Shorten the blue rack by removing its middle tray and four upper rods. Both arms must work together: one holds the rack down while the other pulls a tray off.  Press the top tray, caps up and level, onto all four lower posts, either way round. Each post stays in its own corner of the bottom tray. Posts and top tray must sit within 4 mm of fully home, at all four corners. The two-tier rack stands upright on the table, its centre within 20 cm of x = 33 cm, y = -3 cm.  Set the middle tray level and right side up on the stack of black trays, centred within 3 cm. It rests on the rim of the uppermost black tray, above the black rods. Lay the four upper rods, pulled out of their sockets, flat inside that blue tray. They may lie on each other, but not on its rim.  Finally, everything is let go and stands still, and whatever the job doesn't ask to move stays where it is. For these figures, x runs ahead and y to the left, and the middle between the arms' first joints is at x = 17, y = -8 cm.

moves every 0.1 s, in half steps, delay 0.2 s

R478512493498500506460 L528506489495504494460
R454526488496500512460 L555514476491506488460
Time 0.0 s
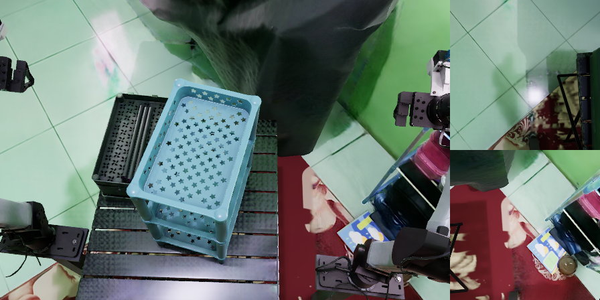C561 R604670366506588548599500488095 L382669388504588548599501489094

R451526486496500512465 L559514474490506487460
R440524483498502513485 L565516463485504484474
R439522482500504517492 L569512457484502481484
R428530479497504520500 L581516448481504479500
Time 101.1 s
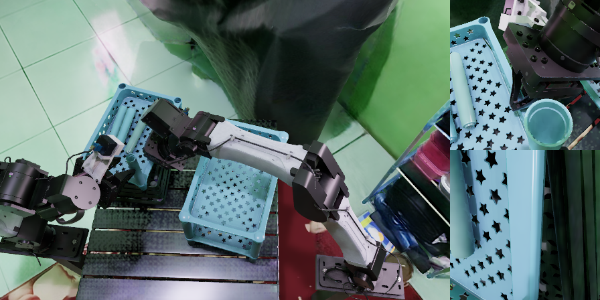C561 R455713361445582516579557477012 L448689346552553567577506436042

L527490500496510489500
L524488495496510489500
L520484493497508490500
L517482490497508490500
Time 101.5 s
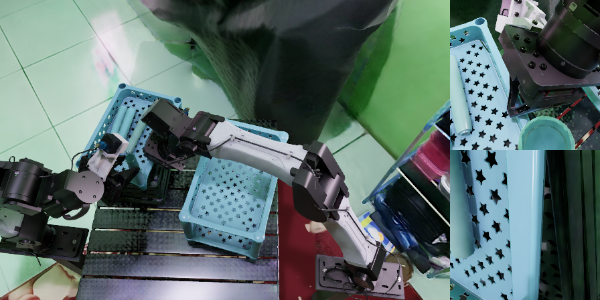C561 R455713361445582516579557477012 L450691347552553567576506436042

L517482490496508489500
L514480491496508489500
L514480491496508489500
L510482493497506490500
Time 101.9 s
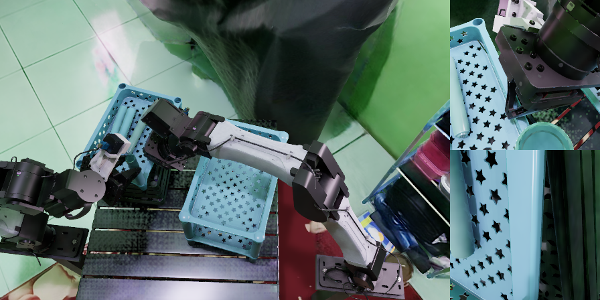C561 R455713361445582516579557477012 L451691347553553567576506435042

L508484493498504493500
L505486496499502494500
L504488498
L503488500
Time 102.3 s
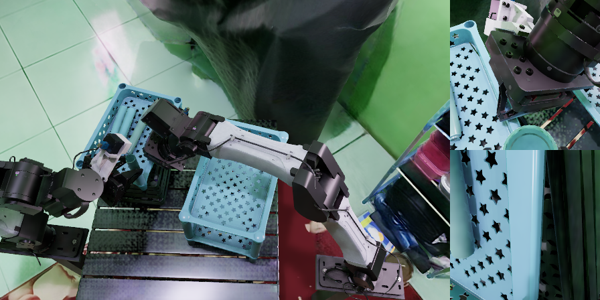C561 R455713361445582516579557477012 L452690346556552564574503433042

L503490500
L500492500
hold
hold
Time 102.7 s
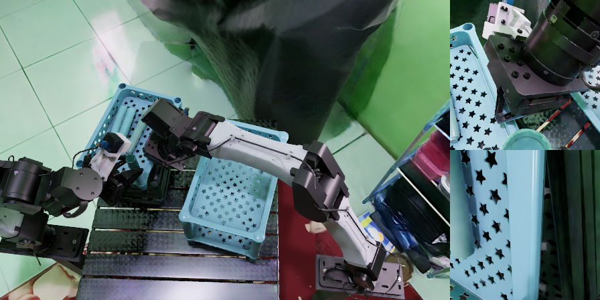C561 R456713361445582516579557477012 L452689346557552564574502433042

hold
hold
hold
L502502501498498499460
L504502501500498497460
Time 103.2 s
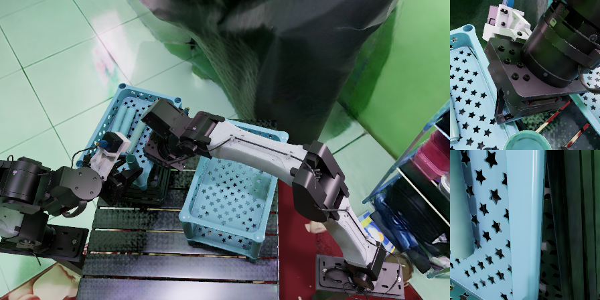C561 R456713361445582516579557477012 L452689346557551564574502433042

L504502501500498497479
L504502501500498497480
L504502501500498497480
L503502502
L498502506494498491490
L492504507492498484490
L488504509489498477490
L484504508489500474490
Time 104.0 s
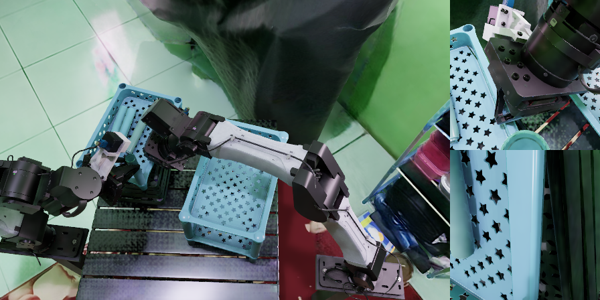C561 R456713361445582516579557477012 L452689346558551564574500433020

L484504508486500475490
L486506509486500475490
L487490508490500483490
L490474507493500490490
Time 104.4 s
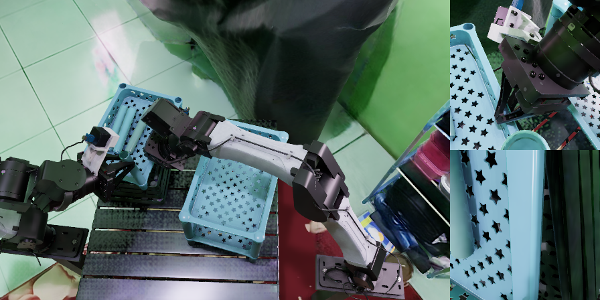C561 R456713362445582516579557477012 L449688348564547561573487433020

L490456507496500495490
L487438508
L488448503
L491484498
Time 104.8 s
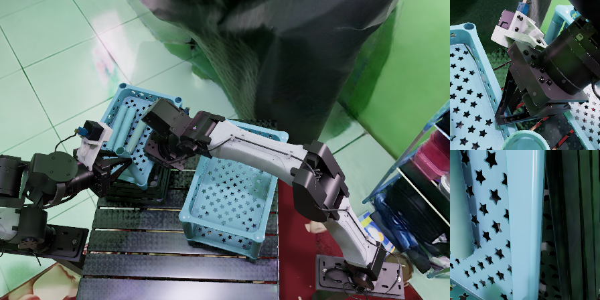C561 R456713362445582516579557477012 L448685349566545560573480435020

L492514494498502509490
L494516495498502509490
L495514496498502509490
L494512498500502507490
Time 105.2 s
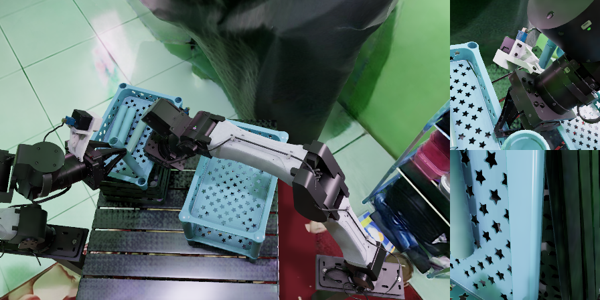C561 R456713362445582516579557477012 L447678350567542561573477435020

L497510498498502506490
L500506497
L500502497
hold
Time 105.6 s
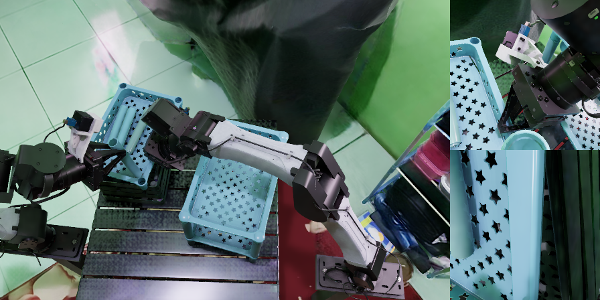C561 R456713362445582516579557477012 L447680350566544560573479435020

hold
L503496500
L502496501
hold
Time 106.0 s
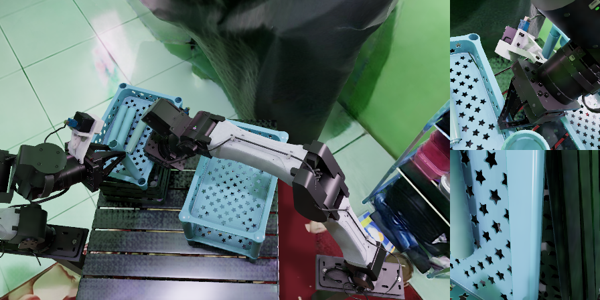C561 R456713362445582516579557477012 L446680349566546559573479435020

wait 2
R499496502500500500507 L495494514494496505507
R500492500 L489492524486492512500
R500492500 L487492540475486521500
R500492500 L486502542467486528500
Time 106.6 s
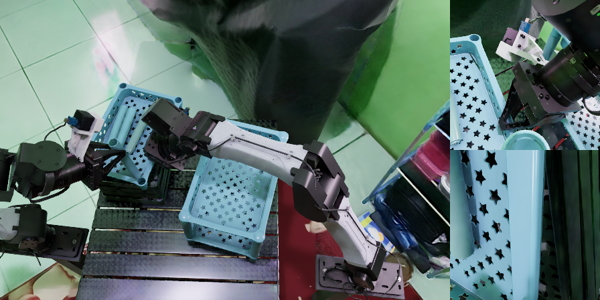C561 R456713362445582516579557477012 L446679351565547560574479436021

R500492500 L487522548461488533500
R500494500 L486538549457488535500
R500494500 L484552553457490535500
R498494499 L485556554457492535500
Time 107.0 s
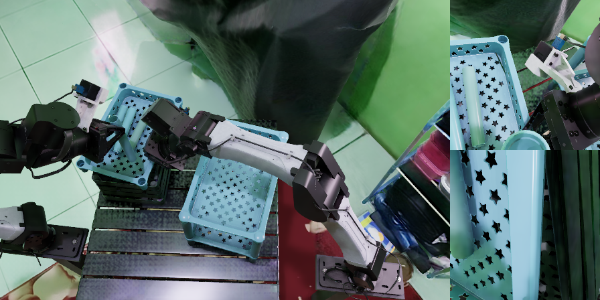C561 R456713362445582516579557477013 L445676362551562560584480449021

R497494500 L487544530468498523500
R497494500 L489542532469498522500
R494494501 L488546536466498522500
R494494501 L488538536470496520500
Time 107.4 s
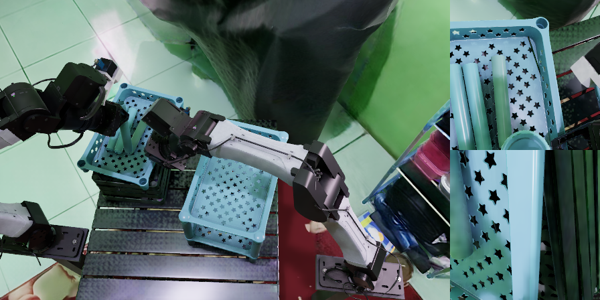C561 R457713362447583516580556476013 L444682373536579550590485460021

R494494501 L495546536466496522500
R494494501 L498548533462496524500
R493494500 L512544534460494527500
R494494501 L518548526459494529500
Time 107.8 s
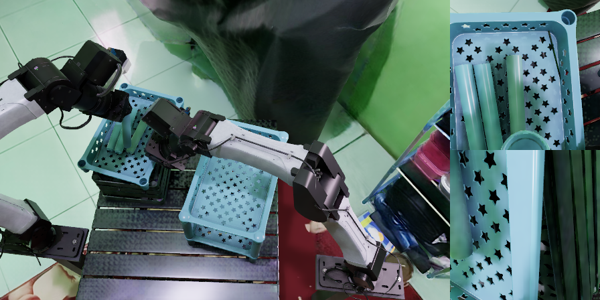C561 R457713362447583516580556476013 L444687382526588539593488465021

R494494501 L523546499461496529500
R496496499 L522540484465496527500
R496496499 L511538471472494521500
R496496499 L505540466477494518500
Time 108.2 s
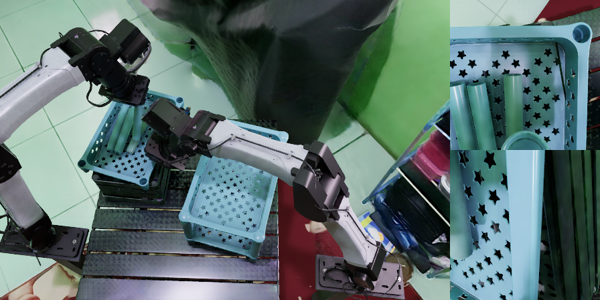C561 R457713361447583516580556476013 L450692391514596525595494469021

R494496501 L494554471482494514500
R496496499 L491564481486494512500
R496496499 L495572494484496511500
R494496501 L500570507486496509500
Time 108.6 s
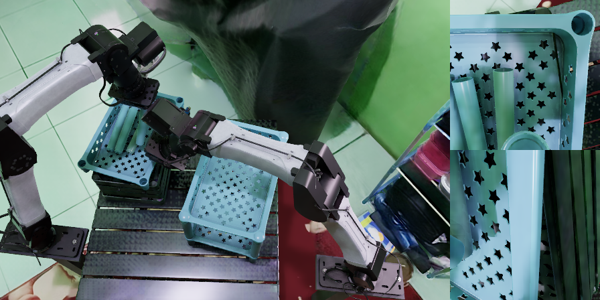C561 R457713361447583516580556476013 L452696389509598518595497469021

R494496501 L505566514487496508500
R496496499 L501566516485496507500
R496496499 L497566510484498508500
R496496499 L496564505484500508500
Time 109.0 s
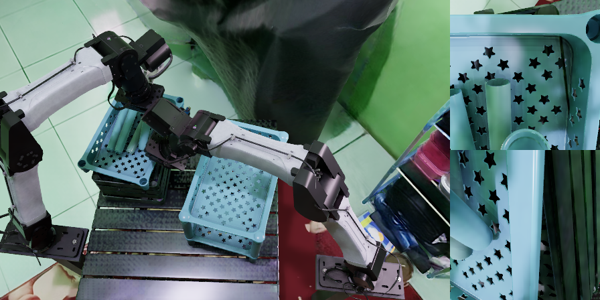C561 R457713361447583516580555476013 L454704391507599515596498470021

R496496499 L496558499486500509500
R496496499 L493544492487500508500
R496496502 L491542488486500509500
R496496502 L490542487487500510500
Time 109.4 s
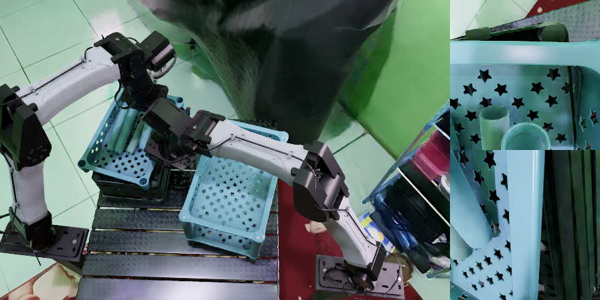C561 R457713361447583516580555476013 L455710395507599512596497471021

R496496502 L490546487487500510500
R496496502 L488546489487500510500
R496496502 L488548489486500509500
R497496500 L487548488486500509500
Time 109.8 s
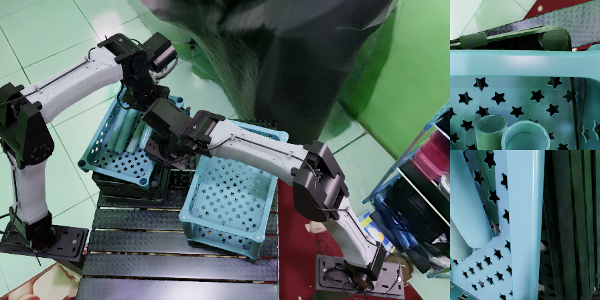C561 R457713362447583516580555476013 L455712395506599511596497471021

R497496500 L488542486486500509500
R497496500 L487536483488500509500
R497496500 L486534482488498509500
R499496502 L486532482488498509500
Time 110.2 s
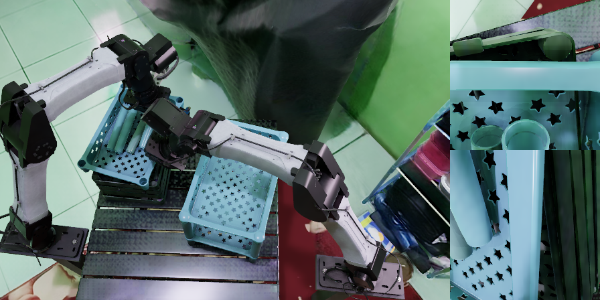C561 R457713362447583516580555476013 L455714396506599509596497471021

R497496500 L486530482490498510500
L487526483491498508500
L490518487492498507500
L493510490495500504500
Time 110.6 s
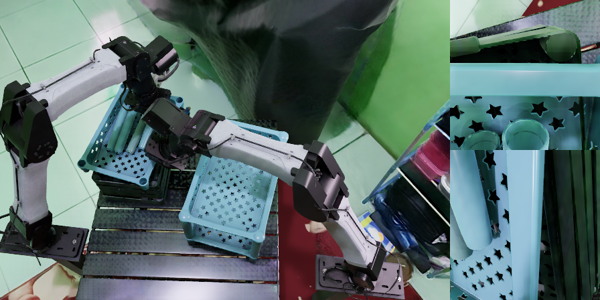C561 R457713362447583516580555476013 L455716395505600507596497471021

L496502495
L496500495
L496500495
L496500495
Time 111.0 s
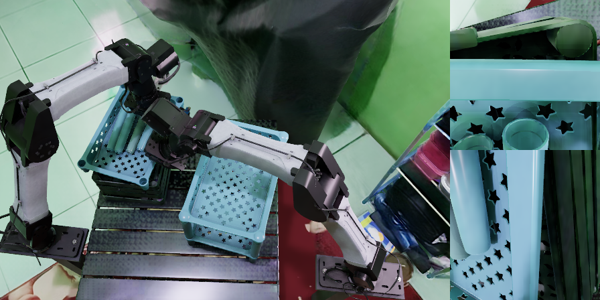C561 R457713362447583516580555476013 L454718394504600506596498471021

L496500495
L496500495
L498500496
L497500498
R499498502502500501538 L497500498499500502515
R499498502502500501538 L497500498499500502515
R503500500500500500521 L495500496499500504510
R507504498 L494500498
R508506496 L494500501
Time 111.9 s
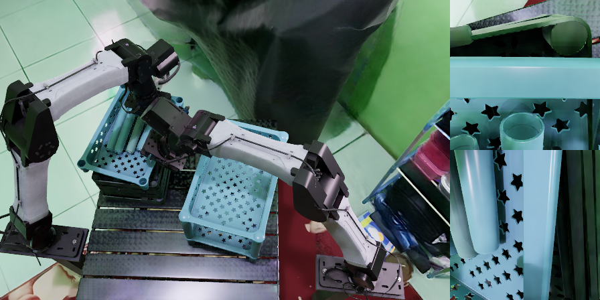C561 R455712362445582517578558477050 L455718394504600505596497471034

R508506496
R508506496 L502476507
R508506496 L506452509
R511502496 L497424508509498494500
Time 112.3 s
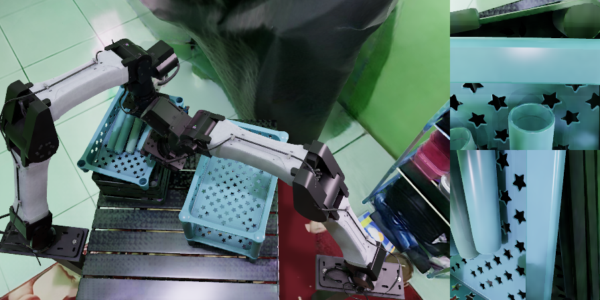C561 R455712362445582517578558477050 L453718393501600503596500471035

R514496495 L488406506516498492500
R512494494 L484420501513500492500
R512486497 L468408499521500488500
R512480497 L460398500529500484500
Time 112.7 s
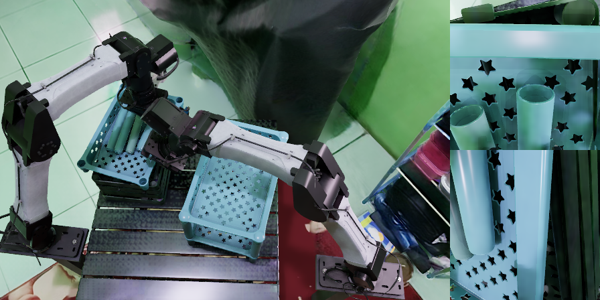C561 R456712362446583516579556476050 L452712392499600502596501471035

R515474496 L447390498535500483500
R512472497 L463414503530502487500
R512454497504500505500 L465422504530502487500
R511436498506500509500 L460426503528504489500
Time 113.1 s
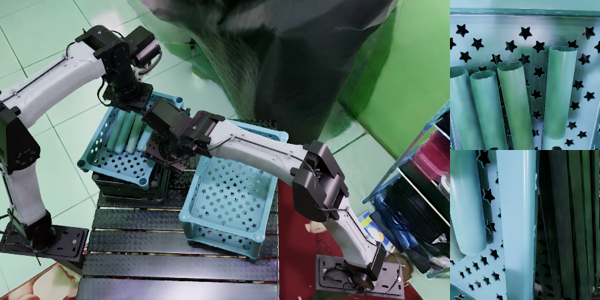C561 R457713361447584515580555476050 L444701390502599510596500473035

R512414497508500513500 L469440505526504489500
R515398496510500517500 L486444512524504488500
R518396493510500517500 L501462516519504491500
R518404493510500517500 L507476515513504492500
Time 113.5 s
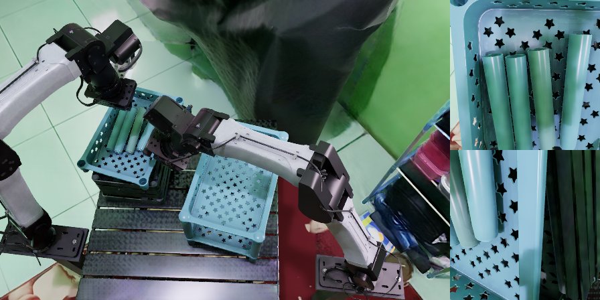C561 R458707361445582517578558477050 L438694388504598518596501473035

R516422495508500513500 L507478515513502492500
R515444496506500509500 L507478515513504492500
R512456497504500508500 L506478512510502493500
R512458497504500508500 L503480510509502494500
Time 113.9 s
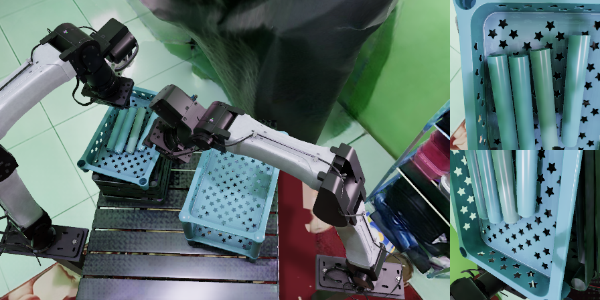C561 R459695360439576520574564479050 L438693388505598520596501472035

R512456497504500508500 L502484507506500495500
R512452497506500509500 L502488504505500496500
R511452498506500509500 L502492504
R511456498504500508500 L502496501
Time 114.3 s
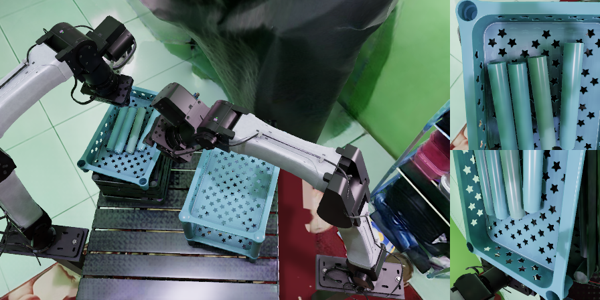C561 R460692359437575520573566480050 L438691389507597523596500471035

R511458498504500508500
R508460499505500506500
R508464499505500506500
R508468499504500505500
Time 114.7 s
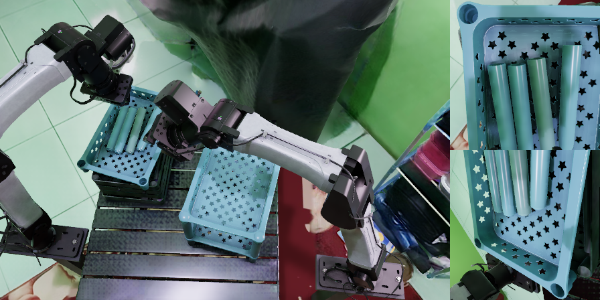C561 R461689359436574521571567480050 L438690390508597524596499471035

R507470500504500505500
R507470500504500505500
R507470500504500505500
R506472499504500505500
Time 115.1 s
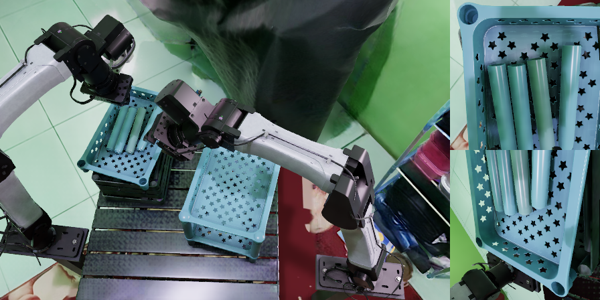C561 R461689359436574521571567481050 L438690390508597524596499471035

R503480500
R500492500
hold
R498504503
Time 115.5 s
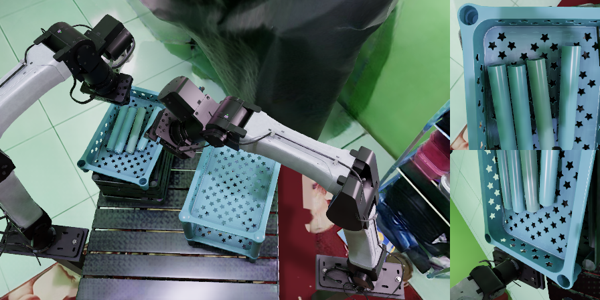C561 R462684359434572522569570481050 L438690390508597524596499471035

R498504503
R498504503
R497504500
R497504500
R497504500
R497502500
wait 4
R499504502
R499506502
R499506502
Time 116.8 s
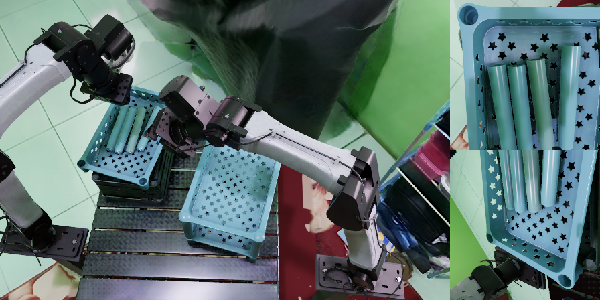C561 R462684359434572523569570482050 L438690390508597524596499471035

R499506502
R499506502
R499506502
R499504502
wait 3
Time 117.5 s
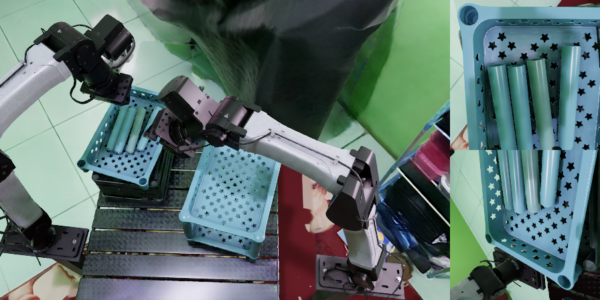C561 R462685359434572522570569482050 L438690390508597524596499471035

hold
hold
hold
hold
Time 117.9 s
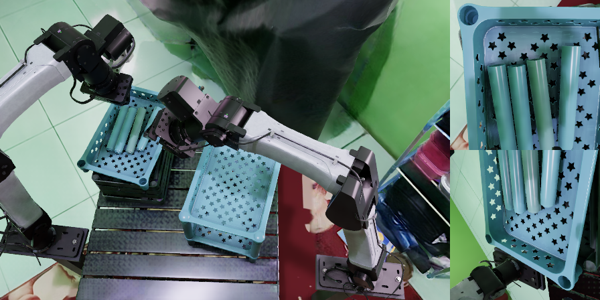C561 R462685359434572522570570482050 L438690390508597524596499471035

hold
hold
hold
hold
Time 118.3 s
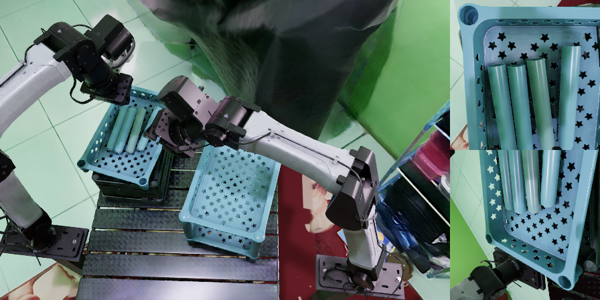C561 R462685359434572522569570482050 L438690390508597524596499471035

done
